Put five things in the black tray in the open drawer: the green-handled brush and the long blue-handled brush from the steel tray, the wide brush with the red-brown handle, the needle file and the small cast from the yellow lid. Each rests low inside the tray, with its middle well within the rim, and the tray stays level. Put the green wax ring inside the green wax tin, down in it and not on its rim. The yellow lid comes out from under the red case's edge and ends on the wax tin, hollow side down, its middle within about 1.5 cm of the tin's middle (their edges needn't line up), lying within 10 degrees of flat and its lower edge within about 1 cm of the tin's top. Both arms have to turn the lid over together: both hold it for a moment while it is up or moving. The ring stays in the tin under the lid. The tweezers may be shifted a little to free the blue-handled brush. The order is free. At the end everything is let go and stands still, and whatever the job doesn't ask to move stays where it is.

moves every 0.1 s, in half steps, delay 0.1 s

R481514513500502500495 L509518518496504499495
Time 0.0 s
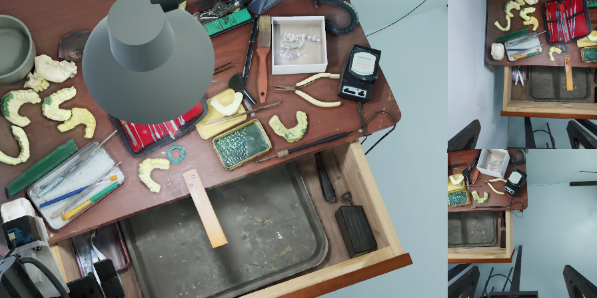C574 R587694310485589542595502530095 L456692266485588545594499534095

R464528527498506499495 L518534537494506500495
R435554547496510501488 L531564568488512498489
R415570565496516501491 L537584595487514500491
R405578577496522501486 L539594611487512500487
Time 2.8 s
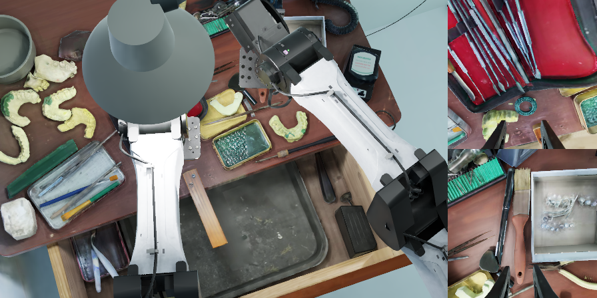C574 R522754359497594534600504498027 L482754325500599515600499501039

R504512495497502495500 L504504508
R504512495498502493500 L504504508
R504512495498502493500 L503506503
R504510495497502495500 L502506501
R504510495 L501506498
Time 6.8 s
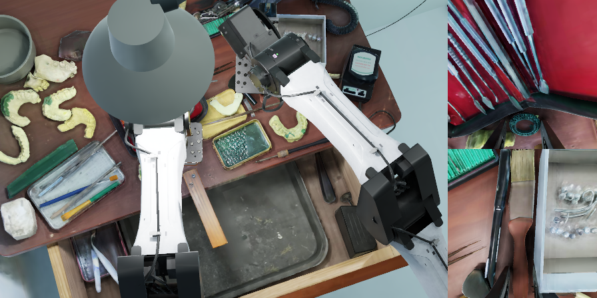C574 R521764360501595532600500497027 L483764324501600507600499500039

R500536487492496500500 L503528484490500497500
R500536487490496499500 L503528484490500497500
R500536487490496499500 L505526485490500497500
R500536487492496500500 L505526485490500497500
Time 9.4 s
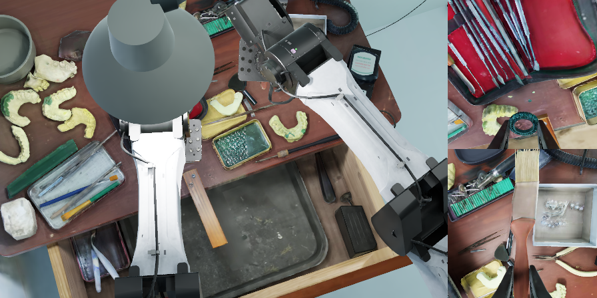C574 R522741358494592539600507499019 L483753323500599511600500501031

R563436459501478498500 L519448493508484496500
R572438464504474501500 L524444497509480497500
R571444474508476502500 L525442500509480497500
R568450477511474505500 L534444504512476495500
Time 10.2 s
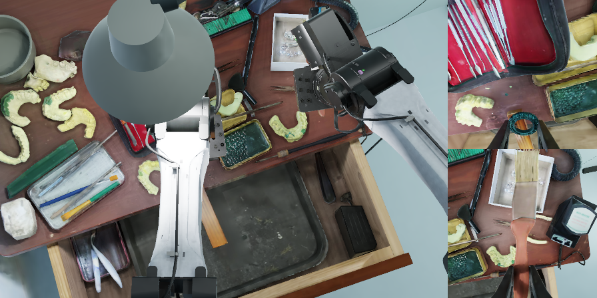C574 R545738342494594533598499519019 L495749324500599513598497518031

R543476455511472505500 L541466511507468498500
R535476463511476505500 L544476512505464497500
R525476474510478507500 L544488512503462499500
R516478482510482507500 L536498507501466498500
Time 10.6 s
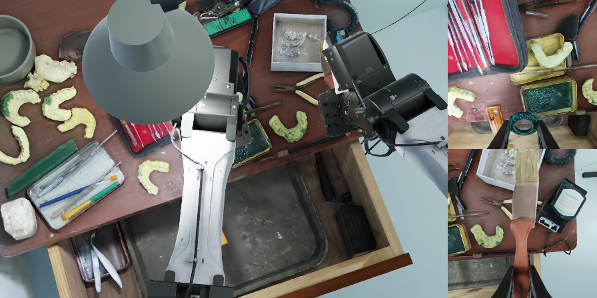C574 R551738335493594533596498528019 L503745327499599517595495531031

R507478492508488507500 L530506503498470499500
R501476498508492507500 L523508501498472499500
R498476499508494509500 L517506505500474500500
R498476499508494509500 L513504504500480500500
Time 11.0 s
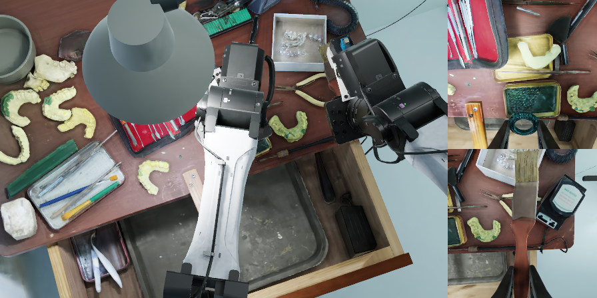C574 R552738335492594534595497530019 L508748328498599516591495541031

R498476499508496509500 L510504503500484500500
R499476497508496509500 L507504504502490501500
R499478497506496508500 L505506504502492501500
R499478497506496508500 L506508506502494501500
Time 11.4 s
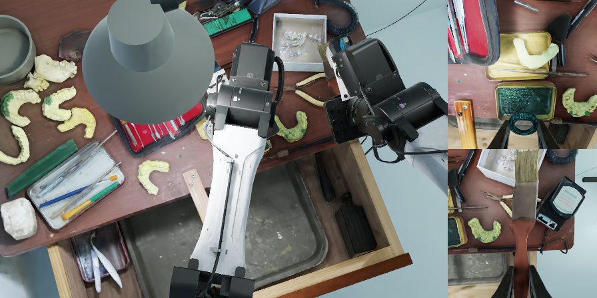C574 R552738335492594534595497531019 L510748328498599516590495544031

R499478496506496508500 L506514506
R499478496506496508500 L505512506
R499476496506496508500 L501508504
R499478496506496508500 L499504504
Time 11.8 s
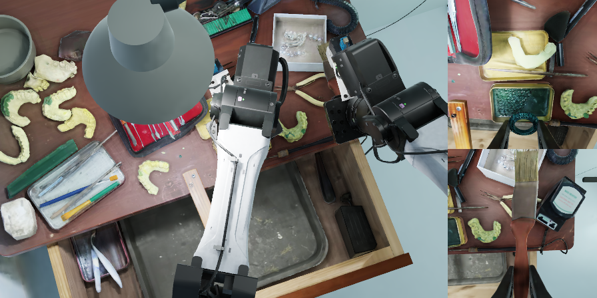C574 R552738335492594534595497531019 L511750328498599516589494544031

R499478496506496508500 L497502503
R499478496506496508500 L497502503
R499476497506496508500 L496502501
R499476497506496508500 L496502501
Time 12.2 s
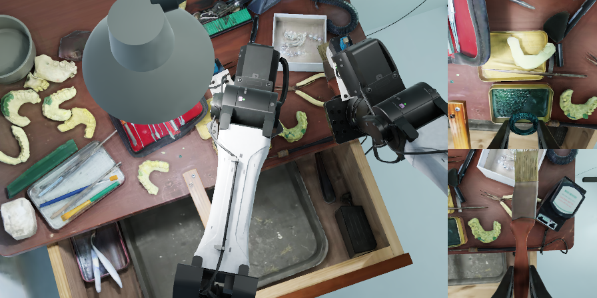C574 R552737335491594534595498531019 L512750328498599516589494544031

R501478498506496508500 L496502501
R501484498505498506500 L496502501
R501486498505498506500 L496502501
R501486498505498506500 L496502501
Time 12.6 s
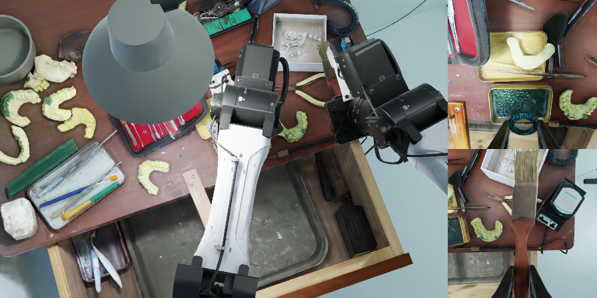C574 R552737335490593535595498532019 L512750329498599516589494544031

R501486498505498506500 L496502501
R501486498505498506500 L496502501
R500484500505498506500 L496502501
R500484500505498506500 L496502501
R500484500505498506500
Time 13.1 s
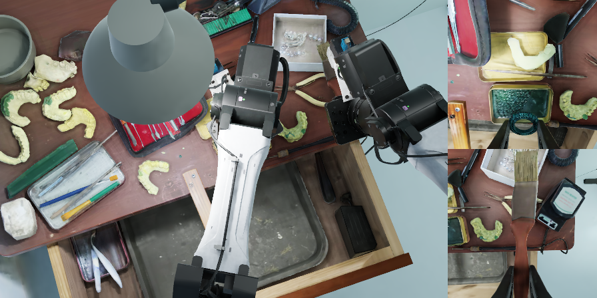C574 R552737335490593535595498532019 L511750329498599516589494545031

R500484500505498506500
R500484500505498506500
R500486500505498506500
R500492500
hold
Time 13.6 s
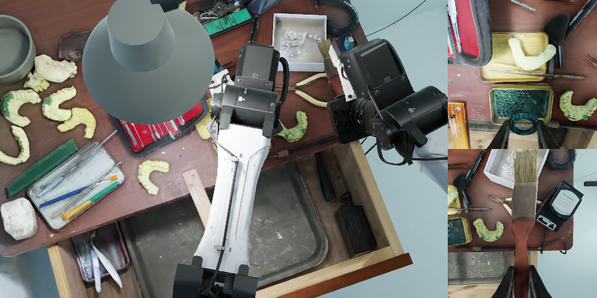C574 R552735335488592537595499532019 L511750329498599517589494546031

hold
hold
hold
hold
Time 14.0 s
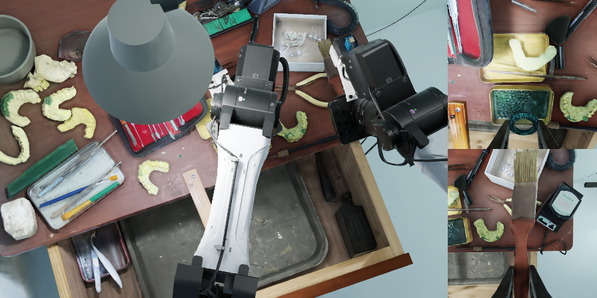C574 R552735335488592537595500532019 L511750329497599516589495546031

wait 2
R504508480499486497500 L501518496496500501500
R508516461499474497500 L502538494491502501500
R513526433497452497500 L500548492487502500500
R513528418499438497500 L501552490487502500500
R510530415499426497500 L500540492489502501500
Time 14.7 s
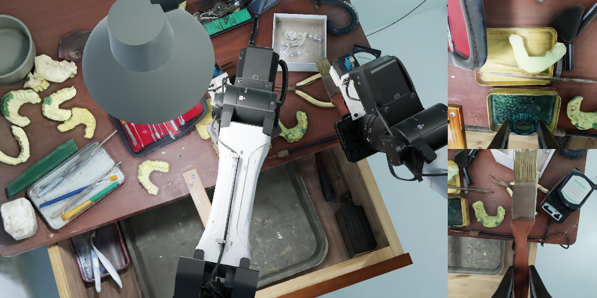C574 R556740323483594531586499552019 L511758327496599511589498546031

R504534415499422497500 L502528494492502500500
R495540423499418497500 L501518496
R492546424499416497500 L503512497
R484554430498418499500 L503504499
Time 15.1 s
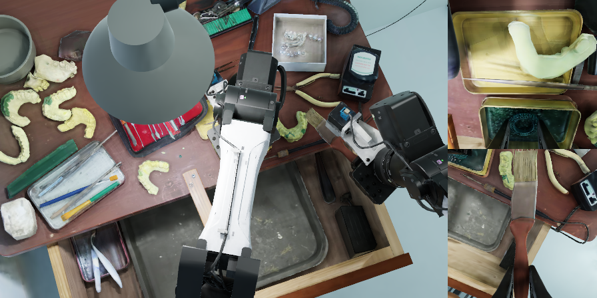C574 R557747310475595520560499580019 L511761327496600508589500546031

R480560435498418499500 L503504499498502499500
R462586440497428501500 L503504499498502499514
R449610442499438502500 L503504499498502499512
R428634454497446501500 L503496499501502498506
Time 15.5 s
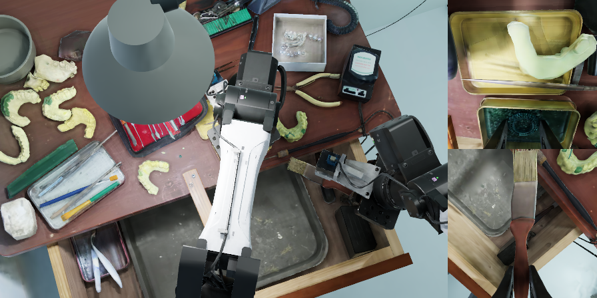C574 R555758302471595511534499594019 L511761327496600508589500546044

R419644472497452501500 L503490499
R409638497501464504500 L503458503508500496500
R404634506502474507500 L503426509516500497500
R404626506504486508500 L505398512523502495500
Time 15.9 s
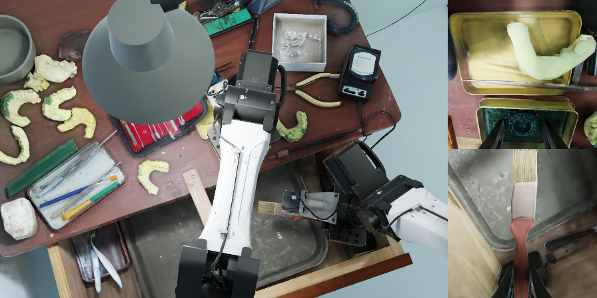C574 R543785296473596501511503599019 L511761327496600509589500546043

R403618509504494508500 L504368514528502492500
R416588514505500510500 L484364505523482493500
R432568516506504508500 L462376494514464494500
R452550512503506505500 L436404476506444494495
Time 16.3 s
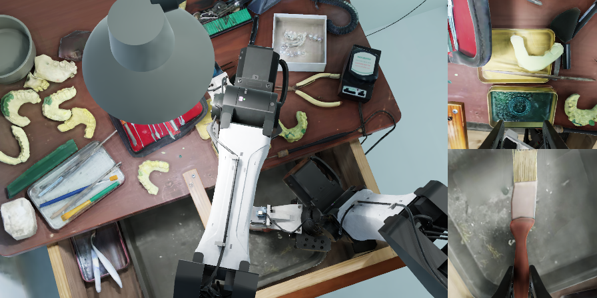C574 R533798296470595501508501600019 L511749328497599516587494550043

R462546507 L409426463500430494495
R477538499498504499514 L392444451495420494494
R491530495497502497510 L390452451495418494494
R511488493495502496505 L395462448495418496494
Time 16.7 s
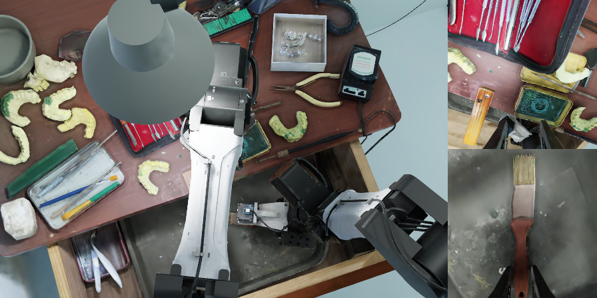C574 R528801298467594504509499600030 L494746323494599509559496581033

R526452491495502494500 L399466447495418496494
R541406490495502494500 L401466448497418497494
R549370490495502496500 L399464447497418497494
R555360490494500494500 L399464447497418497494
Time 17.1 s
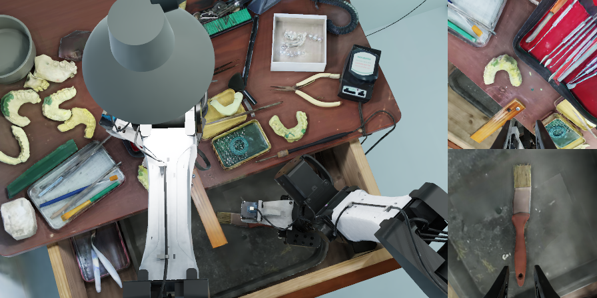C574 R531784301465593508511495599029 L477747317493600501522500598024

R562368477488498490500 L399464447497420497494
R562376469483496486495 L404466445495420496494
R557374472481496488495 L407468442494420494495
R537374501485492489494 L410474445492420493494
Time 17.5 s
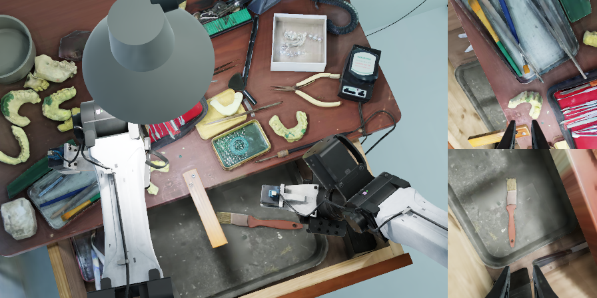C574 R538760303466593510511494599024 L460747310495600495482504598016

R523378522487488488500 L415480450492420493495
R495414555495474482494 L432500464494432494495
R477450574500462475500 L448526471490444493500
R463502591501456469500 L474542481490464491500
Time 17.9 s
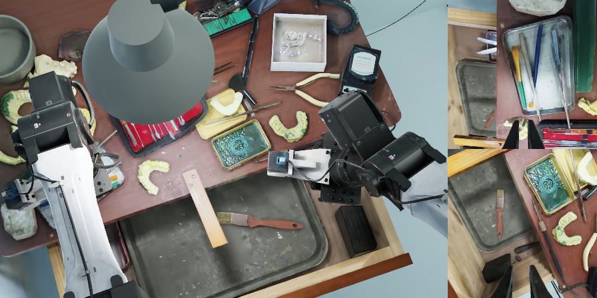C574 R535741315465593513503487599018 L448747306497600493452505588010

R459530598504458468500 L487546496494480492500
R458538602507458471495 L496524499497490495500
R454536607509460471495 L500506500501494496500
R464548587505466476500 L502498494499494496500
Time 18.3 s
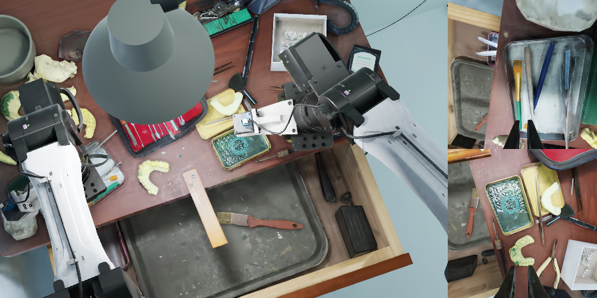C574 R524743336472595515481479596013 L446754306499599490446508584010

R478564564503474478500 L502496492499496496500
R498578527493484481500 L503496490497496495500
R503578516490490484500 L503496490497496495500
R507560504491496489500 L503496490497496495500
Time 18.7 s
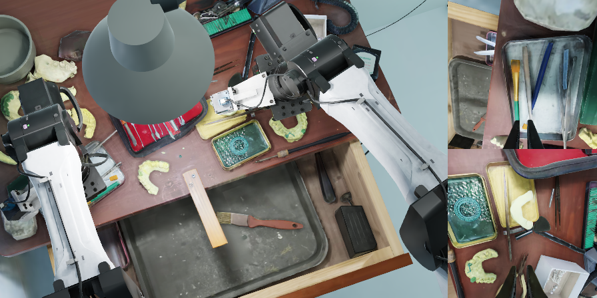C574 R520749346476596517470476593013 L446754307499600490446508584010

R506540500492498491500 L503496490497496495500
R506528495494498492500 L503496490497498495500
R506526495494500494500 L503496490497498495500
R504526495494500494500 L501496490
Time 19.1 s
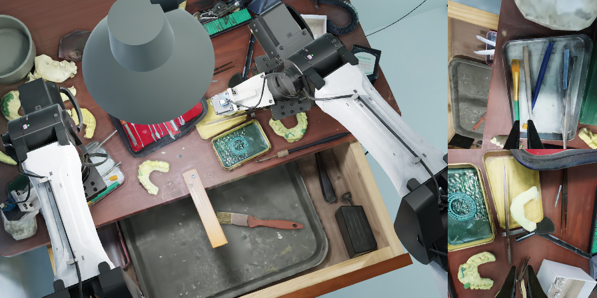C574 R520751347477596516469477592013 L446754307499600490446508584010

R504526493492500493500 L501496490
R504526493492500493500 L501496490
R504526493492500493500 L501496490
R504528493492500493500 L501496490
R504530493492500493500 L500496492
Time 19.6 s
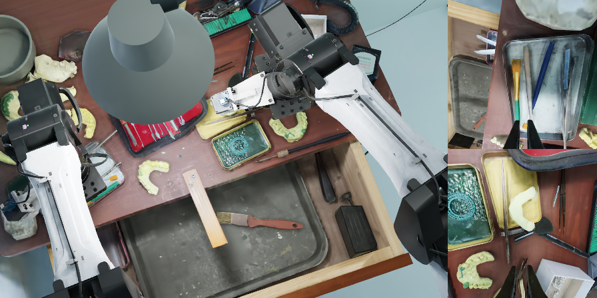C574 R520751347477596517469477592013 L446754306500600490445508583010

R504530493492500493500 L502496492
R506530494492500493500 L502496492
R506530494492500493500 L502496494
R504530493492500493500 L502496494
R504530493492500493500 L502496494
R506530494492500493500 L502496494
R504530493492500493500 L502496494
R504530493492500493500 L502496494
R504530493492500493500 L499496496
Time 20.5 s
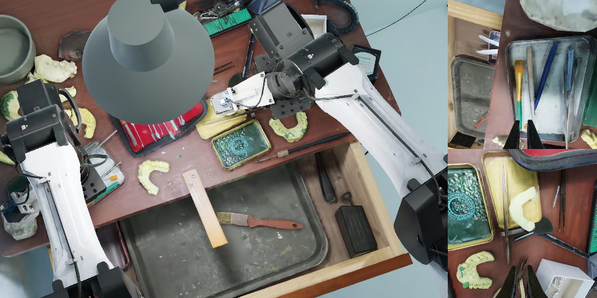C574 R520751347477596517469477592013 L446754306501599489445509583010

R504530493492500493500 L499496497
R506530494492502493500 L499496497
R506528494492500493500 L501496498
R504518493493500496500 L501496498
